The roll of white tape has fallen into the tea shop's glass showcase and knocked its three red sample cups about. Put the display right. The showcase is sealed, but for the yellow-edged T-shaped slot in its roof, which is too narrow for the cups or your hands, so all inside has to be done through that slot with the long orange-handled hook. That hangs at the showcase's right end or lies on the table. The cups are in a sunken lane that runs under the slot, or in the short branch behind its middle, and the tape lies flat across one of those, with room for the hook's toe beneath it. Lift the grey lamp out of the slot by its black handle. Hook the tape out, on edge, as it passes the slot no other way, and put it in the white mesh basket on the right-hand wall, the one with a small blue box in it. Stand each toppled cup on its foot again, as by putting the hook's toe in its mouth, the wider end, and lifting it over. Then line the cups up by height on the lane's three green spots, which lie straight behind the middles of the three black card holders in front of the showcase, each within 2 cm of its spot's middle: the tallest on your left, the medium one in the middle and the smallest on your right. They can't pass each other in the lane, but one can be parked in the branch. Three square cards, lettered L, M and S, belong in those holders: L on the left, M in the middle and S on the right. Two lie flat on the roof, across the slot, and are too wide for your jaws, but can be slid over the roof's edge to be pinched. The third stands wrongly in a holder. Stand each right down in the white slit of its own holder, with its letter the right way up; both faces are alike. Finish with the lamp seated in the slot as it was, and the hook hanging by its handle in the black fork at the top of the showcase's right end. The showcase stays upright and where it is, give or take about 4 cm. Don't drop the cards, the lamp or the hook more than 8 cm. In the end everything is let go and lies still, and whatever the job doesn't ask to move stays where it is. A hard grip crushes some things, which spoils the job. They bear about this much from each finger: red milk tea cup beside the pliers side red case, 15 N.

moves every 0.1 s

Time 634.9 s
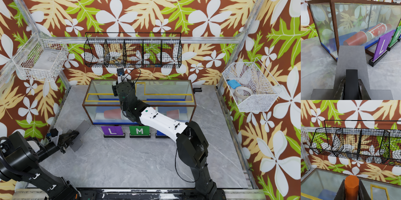C550 R466635397476503597597500524018 L399699354568516572573499431016

R504511502503501502490
R504508502503501502490
R503508502503501502490
R503508502503501502490
R503509502
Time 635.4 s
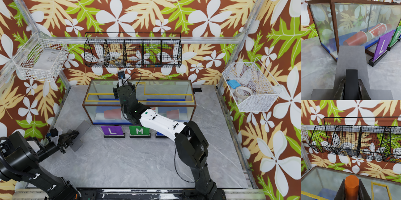C550 R466638397476502597597500524018 L399699354568516572573499431016

R503510502
R503509503
R503507503
R503506503
R503506503
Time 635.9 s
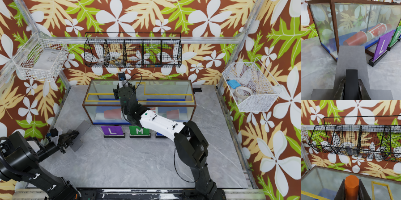C550 R466639397476501597597501524018 L399699354568516572573499431016

R503506503
R502506502
R502506502
R502505502
R502503502
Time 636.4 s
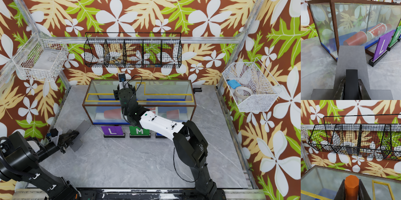C550 R466641397476500597597501524018 L399699354568516572573499431016

hold
hold
hold
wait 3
R494501500499500498490
R488502500
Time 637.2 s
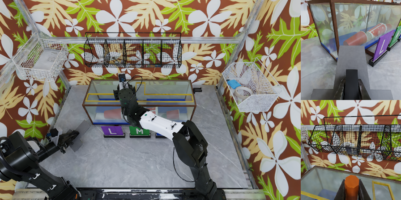C550 R466641397476500597597501524018 L399699354568516572573499431016

R482502501
R480499501499501498490
R478495498
R478493496
R482491497
